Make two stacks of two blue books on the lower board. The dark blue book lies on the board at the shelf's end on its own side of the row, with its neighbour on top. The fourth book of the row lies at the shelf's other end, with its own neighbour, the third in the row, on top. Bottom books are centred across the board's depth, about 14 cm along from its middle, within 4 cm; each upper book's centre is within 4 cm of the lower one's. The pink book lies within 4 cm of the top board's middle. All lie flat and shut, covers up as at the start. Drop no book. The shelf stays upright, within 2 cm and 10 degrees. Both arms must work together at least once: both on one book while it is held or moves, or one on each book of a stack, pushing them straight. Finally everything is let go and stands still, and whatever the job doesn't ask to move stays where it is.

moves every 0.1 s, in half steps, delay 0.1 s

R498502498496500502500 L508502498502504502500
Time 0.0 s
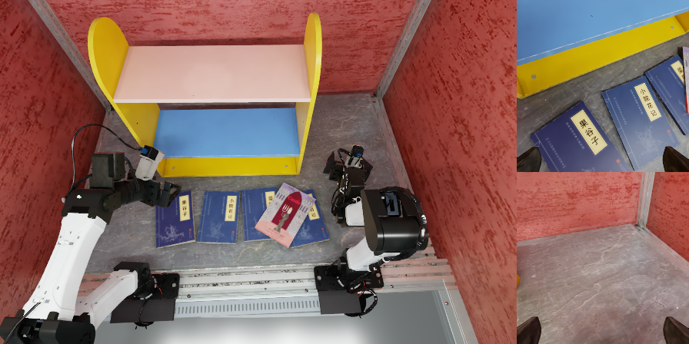C560 R568702378518522596598505480094 L427680343540574554589484457094

R494502496492502504500 L516504497506506506500
R489504489482502507492 L534510492511512513495
R483500487473506511492 L551514488519518519495
R481504485465508514488 L563516491525522523493
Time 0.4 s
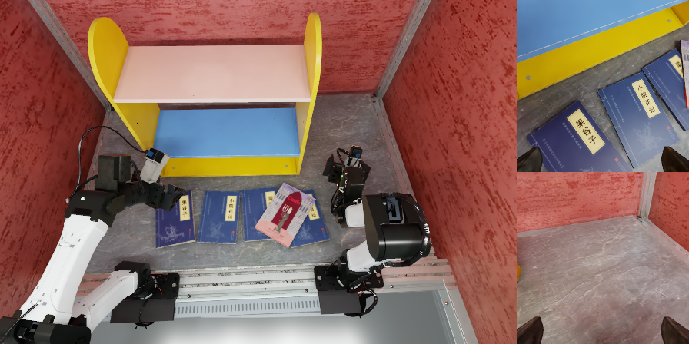C560 R566703377516530594598506481086 L433682340540575552585489449089

R481514481455512516492 L564514497531522526500
R481532471445514517487 L570516499537522530493
R482542463437514519491 L574516500541522530495
R480546455433516519486 L582516498544524532492
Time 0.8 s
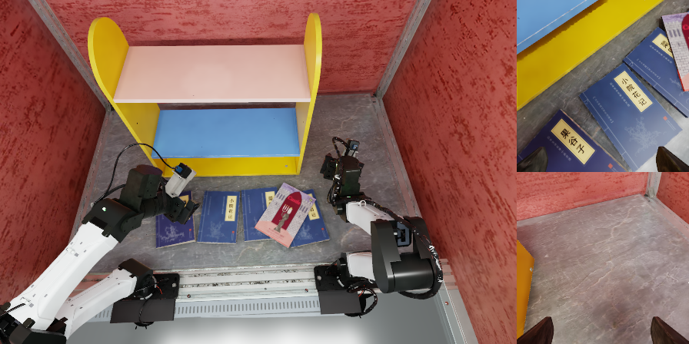C560 R560703376514549586597511478070 L446687334540575552573509432081

R478544451429516521490 L586514500546522532494
R475540447429516521485 L592516501548524532492
R475542445427516520490 L596520499548524532494
R471548438425514522485 L596522495550526533491
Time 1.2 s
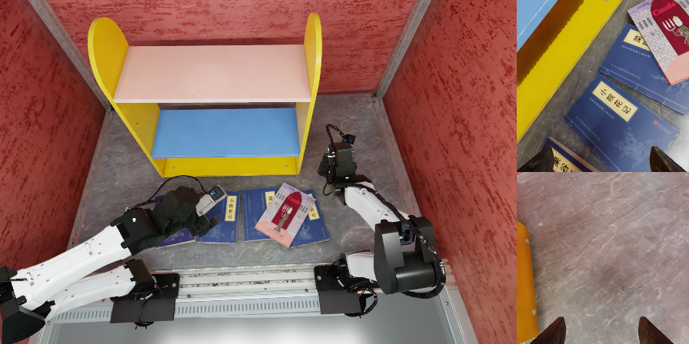C560 R557705373513571569595513470053 L461691330539573556555530422073

R467546436423512524490 L598518493553528531494
R465542434425512524485 L601512489553530529492
R461534436427510524490 L603516487551530529494
R461534434427510524485 L607516483551532529491
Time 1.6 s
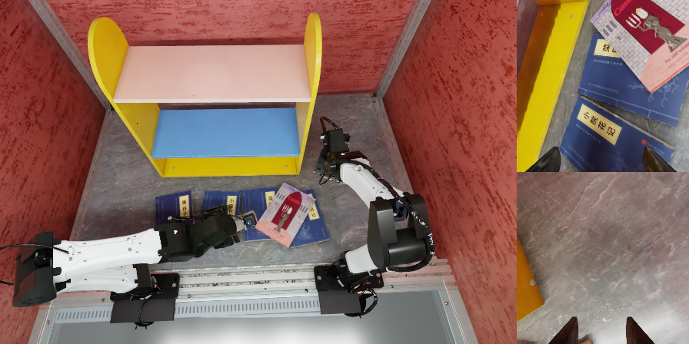C560 R551711369505592538591511460032 L478701323536570562525557422061

R459530434425510524490 L613510482551534527494
R459528432425510524485 L619502480549536522492
R461524430425510524490 L621504478549536522494
R464520428427510524489 L615508476547536522492
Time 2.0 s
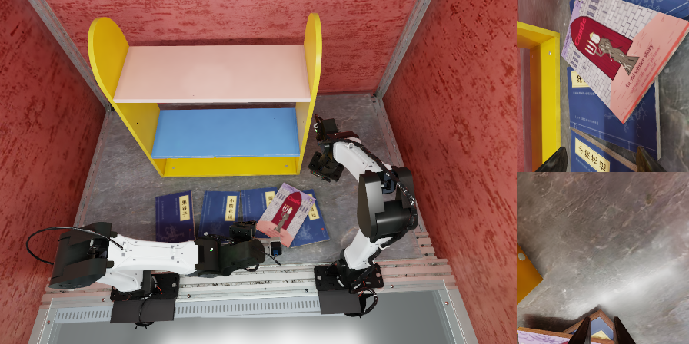C560 R546715365496599511588508454015 L493708317537565566499572431052

R465516430429510525494 L611512473545536524495
R473510437439510519491 L591508478539530520495
R481504441447508515500 L577500484533524516500
R486496449461506510500 L550490494526516507500
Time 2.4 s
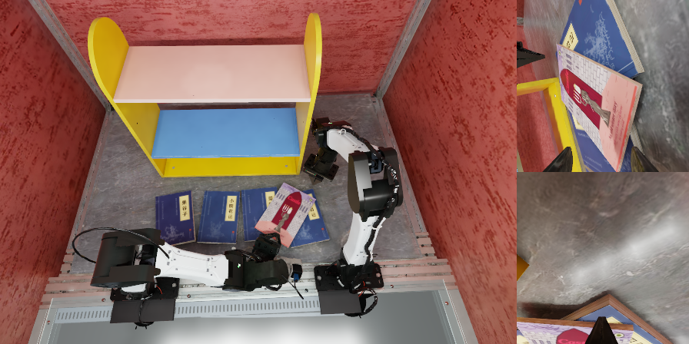C560 R541720362486598484586505450000 L508714311541559569474580447044

R494490460472504507500 L536486500518508503500
R500488466480504503500 L522484503512502499500
R501488472482504501500 L518484505510500496500
R503490472484502501500 L514488503508498496500
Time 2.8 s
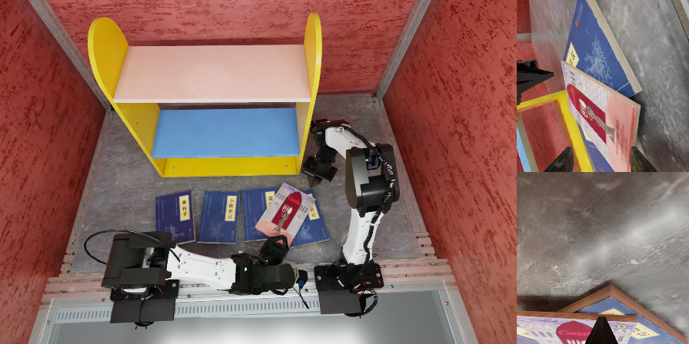C560 R539720359482596477586504448000 L512714311543557570467582454044

R503490474484502499500 L512488503506498496500
R503494476486502499500 L510490502506498496500
R503496480488502499500 L510490502506498496500
R503498484492502500500 L508492502504498496500
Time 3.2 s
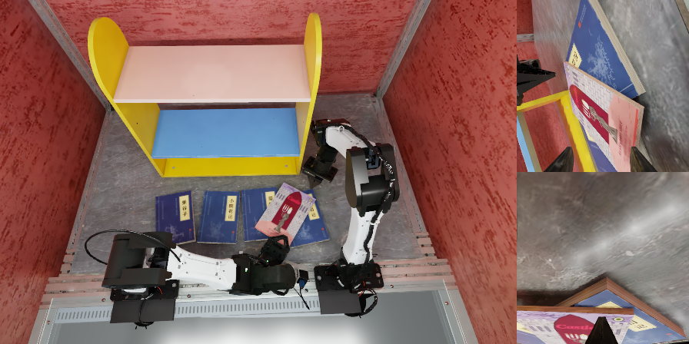C560 R539719357482595473585501448000 L512714311543555571467583455044

R502498490 L506494502
L504496502
hold
hold
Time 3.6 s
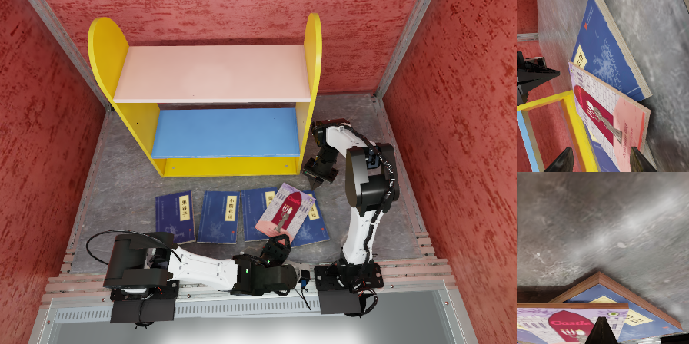C560 R540719356482594471585500447000 L513713311544554572469584456044

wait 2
R500502498 L496504498
R498502496 L494508498
R498508494 L490522496500502500500
R498514490 L486536495
R498518492 L484556495
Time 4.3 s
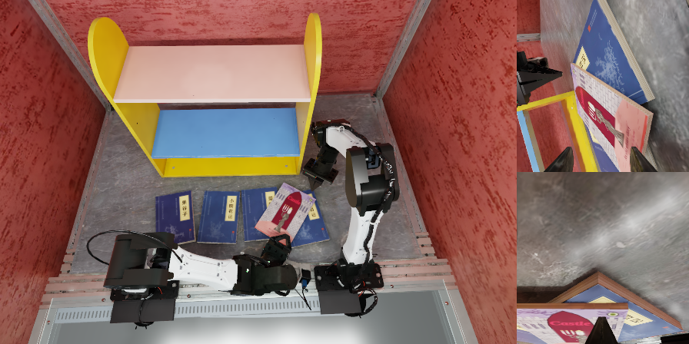C560 R540720355482594470585499447000 L514713311545553572471585456044

R498516498 L484566497
R496516502 L488560499
R496518502 L490548500
R498520500 L492530500
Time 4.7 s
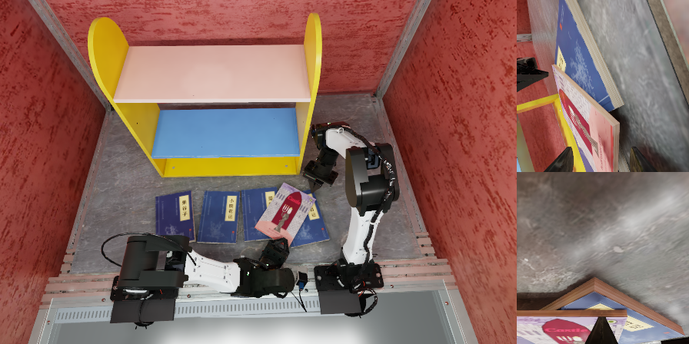C560 R540721355482594471584500446000 L513722311544554572469584456044

R498518500 L492518500
R494516496 L494516506
R492514492 L495516512
R493512488 L501516522
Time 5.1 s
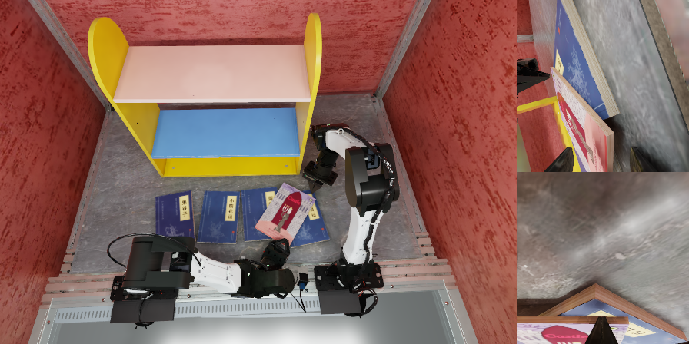C560 R540722355482594471584500446000 L514723311545552572471585457044

R493508490 L507516528
R492506494 L508508532
R492504496 L507500528498502504500
R492502498 L505486518500504502500
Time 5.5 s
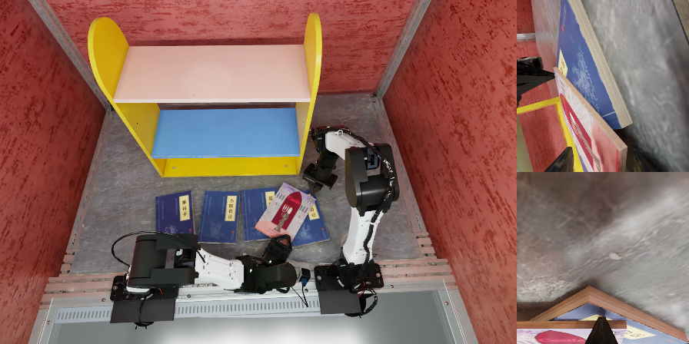C560 R540724354482594470584499446000 L515723315544551574471586458043

R494502498 L507474514504506498500
R494502498 L509454520506504494500
R494500498 L509436528511504489500
R496500500 L502424538513502485500
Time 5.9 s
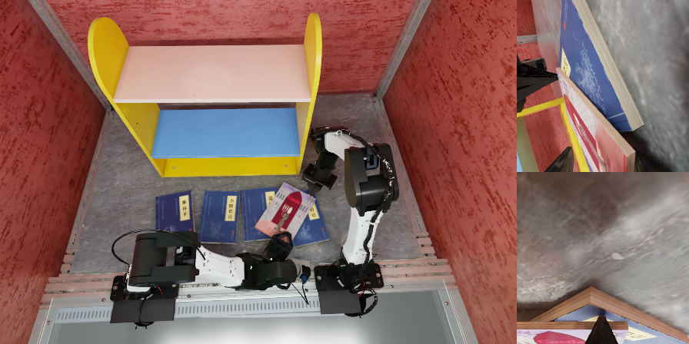C560 R539724353482594470584499446000 L516722316545550574468586461043

L498414544515500481500
L488432539515500483483
L484454531513500487483
L485478519509500488473
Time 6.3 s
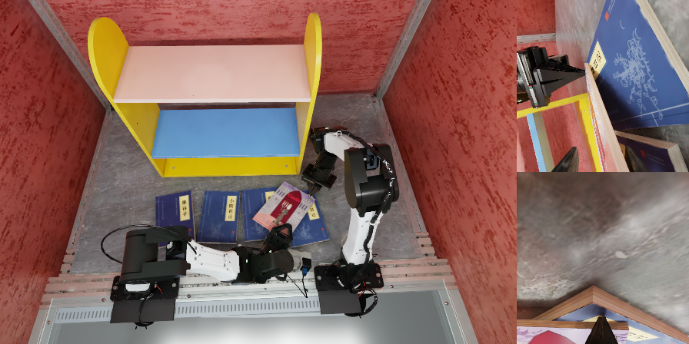C560 R539724353482594471584500446000 L516714321548543577473590467032

L488488509506500490482
R502496502 L492488508504500490482
R504492504 L492492506502500494491
R507478510 L488504501498502502495
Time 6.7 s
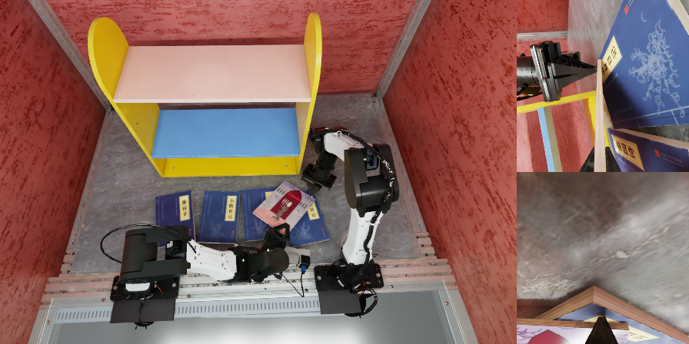C560 R539724353482594471584500446000 L516711323549536579478593471006

R511466517 L486508499
R517450527 L484490497
R522442533 L482472495
R525446525 L480452491
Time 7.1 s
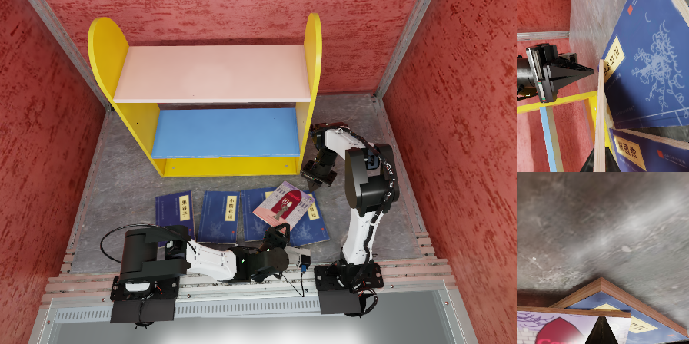C560 R539720356481594473584501446000 L516710323549536579478593471005

R525456515494500498500 L483434489
R520472503490500498500 L486440491
R518482499490498498500 L492454494
R516494499492498498500 L496472494
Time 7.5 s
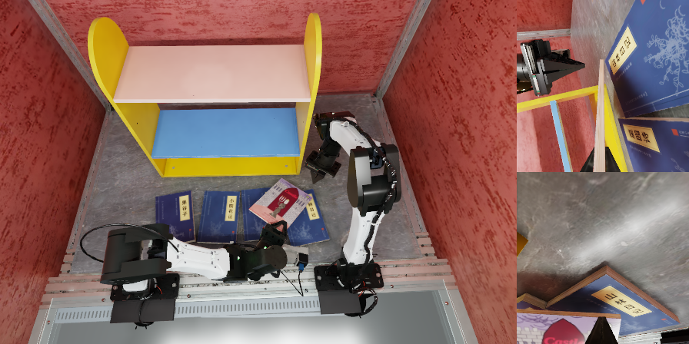C560 R541713360480595474584503446000 L513704322548538579475592471005

R514500499492498498500 L498482496
R512502501494498498500 L500480496498500494496
R512502503494500498500 L502476496498500492496
R512502503 L502476498498500490496
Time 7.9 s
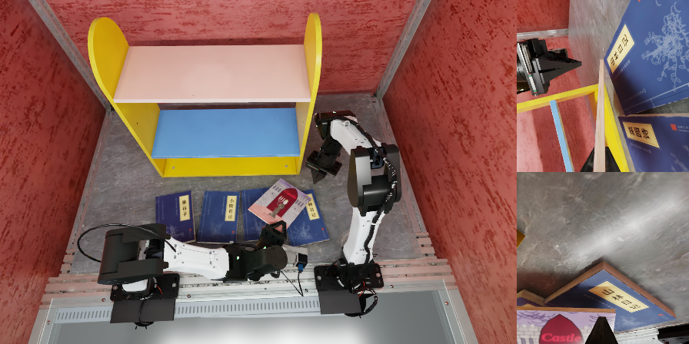C560 R541712359480594473584502446000 L513704322548539579473592471005

R512502503 L502476498498500490496
R508500500 L502480498498500492496
R504500500 L502490500
hold
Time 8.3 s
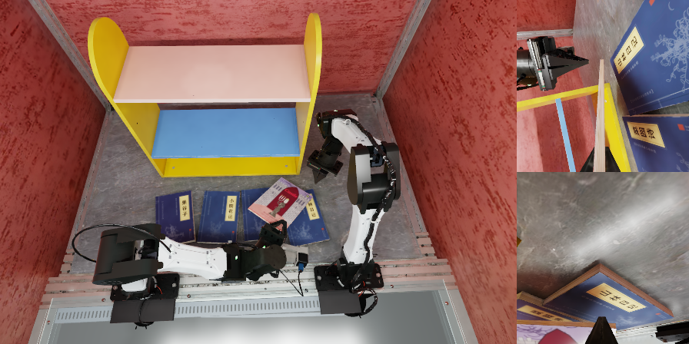C560 R542712360480594471584501446000 L513701322549538579477593470005

hold
hold
R502498498504498502514 L496472504512494495496
R502498496506498506506 L492442508525486489496
R503494486513496515505 L491404490537484486496
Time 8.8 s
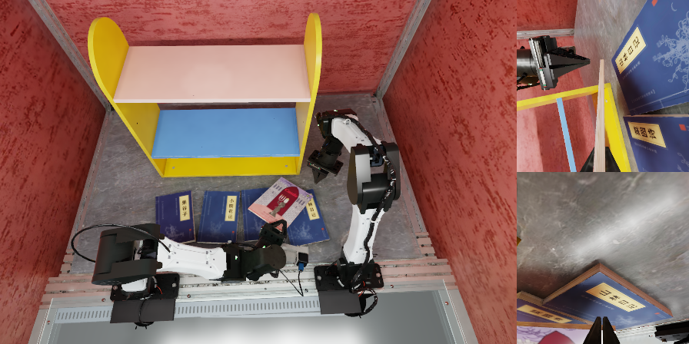C560 R542712360480594471584501446008 L513699322548535580478594472005

R503490478519496525500 L489376473545486482496
R501480472530494536508 L490374461543492490496
R497472478540492546507 L486386459538494498496
R493476480544490550510 L479406475527492511496
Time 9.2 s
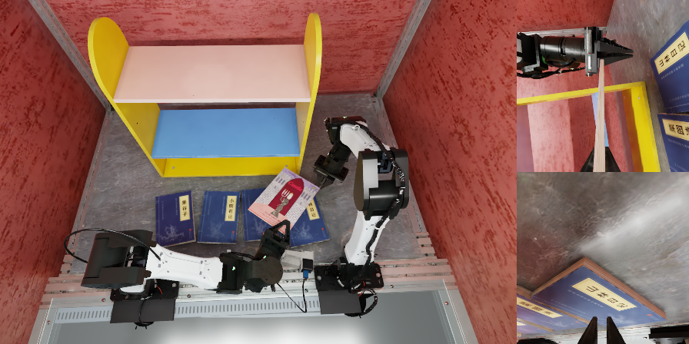C560 R545712354472593475584511447010 L514684316550518585485598488005

R491484482545488554506 L479418489519490519496
R489490481545486554509 L484396501513488519496
R487490481547484554506 L488376505509488514496
R487488481549484555510 L488368503507488514496
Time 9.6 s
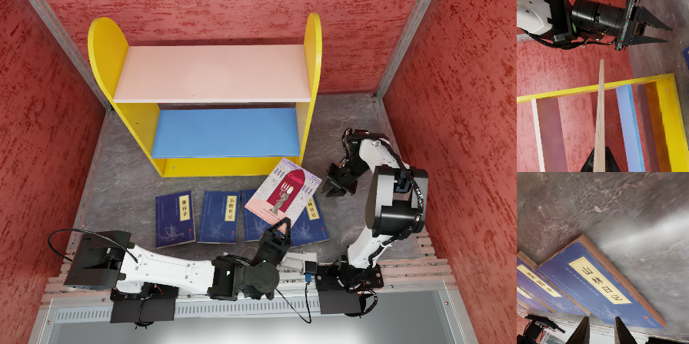C560 R548712348452587488580537452021 L513667313547511588485599496005

R487486481551484555507 L488370501505490516496
R489486477553484557509 L492380500505494520496
R491488476553484555506 L498386500505498524496
R491490474553484555509 L495386512503502520496
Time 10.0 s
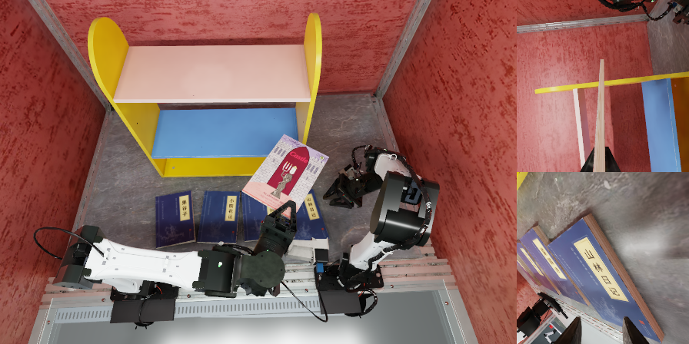C560 R550713342433574499569562464033 L514640313544508589489599497005

R491494470553484555506 L493382524501504516496
R490498467546486550507 L483392551502506510496
R487496469540488546505 L476402577500504504496
R485490479534492534500 L465436598502502506496
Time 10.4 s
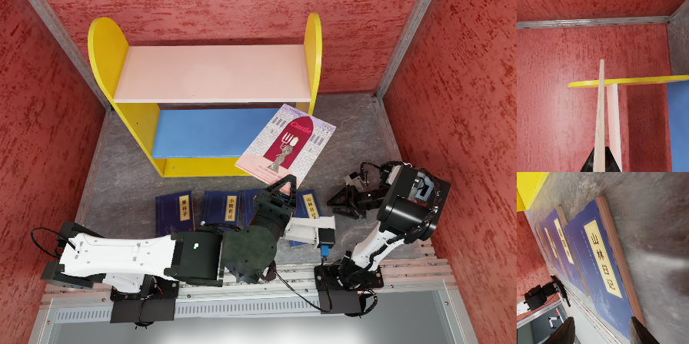C560 R552715336417555508553583483044 L510613319545505589495600496005

R485488487527494527500 L459454602502502504496
R482486491517498519500 L455484600502504508496
R484486495511500515500 L453496600502506508496
R484484497505504512500 L451502600502506508496
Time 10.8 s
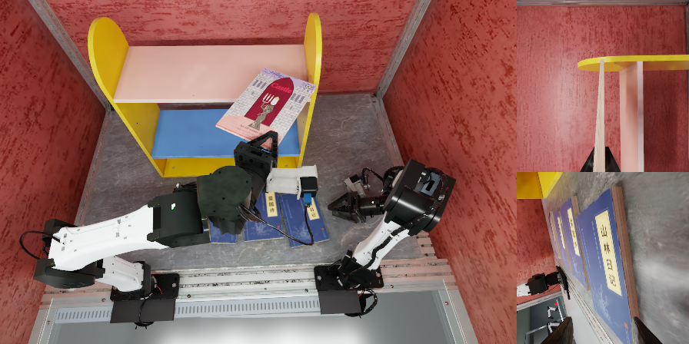C560 R552716335413548509548588493045 L501606335541505591497600496005

R486486497503504512500 L451512600502506508496
R486486495499506512500 L457520600500506508496
R486486495500506510500 L461520600500506508496
R488490495498506510500 L459514602502506506496
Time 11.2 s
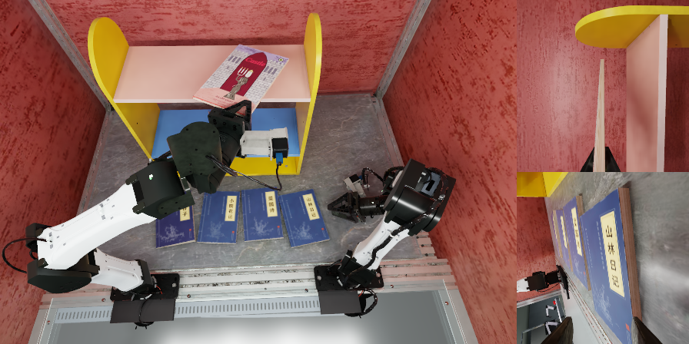C560 R552715335412546510546589495045 L489605353537505593498600496005

R492492498500504506500 L457510604504506502496
R498494502 L451530606500500506496
L451550606494498510496
L460574590483496515496
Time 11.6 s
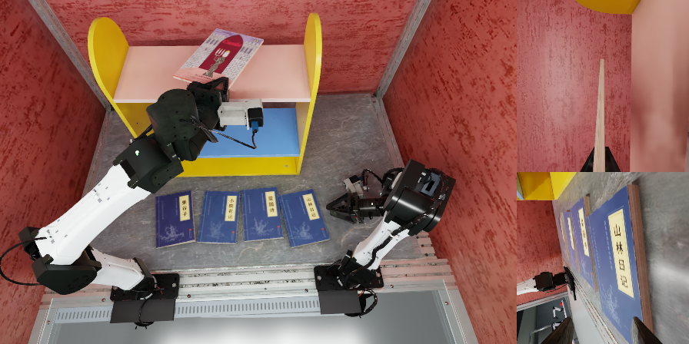C560 R551714335410543511542590493045 L476606370531506595497600495005

L468592579475496519496
L489582554473500519496
L502560536475502513496
L513522523486504505496
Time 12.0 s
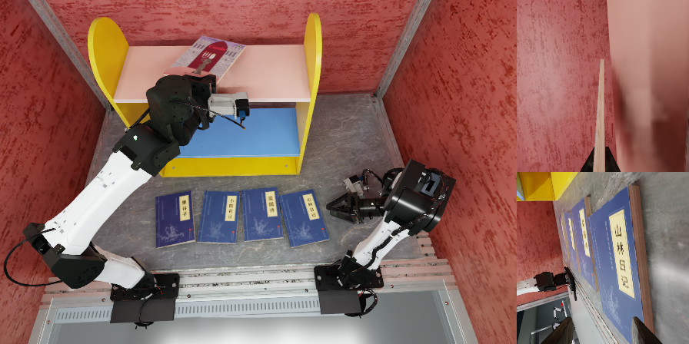C560 R551714335410543512542590493045 L469617381525520595489598482005

L513496519494502498496
L509498518
L507508518
L507518518496502502514
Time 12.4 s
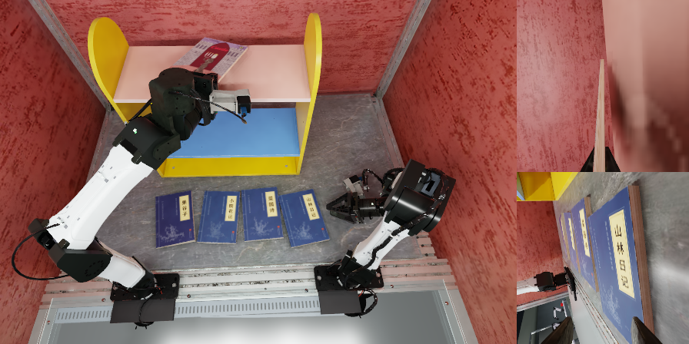C560 R551714335410543512542590493045 L469614381526520594490598481005

L507518518
L507514518494502504511
L507510518490500505500
L507518518480500509512
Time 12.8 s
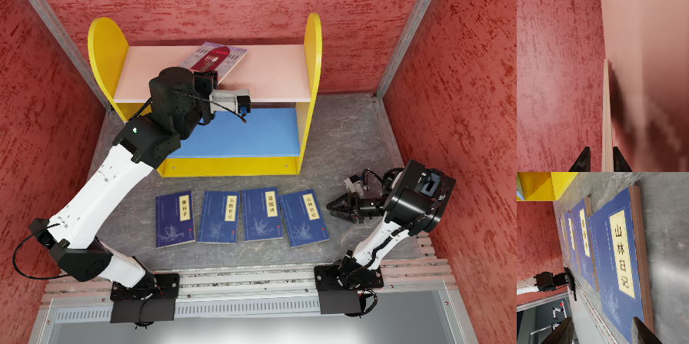C560 R551714335410543512542590494045 L470614382526522594490598480018

L505532516467500512512
L502550508457502516509
L500568504451502520500
L496578498453502522500
